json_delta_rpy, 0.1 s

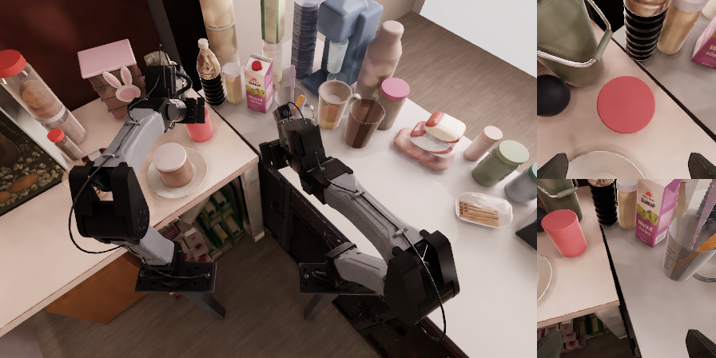R 308 -56 200, 78 36 -52, 41 -91 -3, 92. L 427 211 190, 69 -1 -72, -2 -100 0, 91. Camera -190 -46 849, 51 2 -86, 1 -100 -1

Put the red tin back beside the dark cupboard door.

{"right": {"position": {"x": 2.6, "y": -12.4, "z": 6.1}, "rotation": {"roll": -0.3, "pitch": 0.4, "yaw": -1.7}}, "left": {"position": {"x": 5.8, "y": -0.2, "z": -12.1}, "grip": 1.00}}
